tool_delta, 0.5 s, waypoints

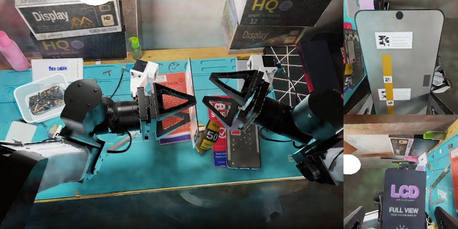R 103 497 233, -91 2 41, 1 100 -3, 95. L 53 503 195, 99 2 14, 1 -100 7, 73. Camera 653, 5 94 35, 100 -5 0

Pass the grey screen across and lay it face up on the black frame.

R493497509501499498500 L499508501499498503493
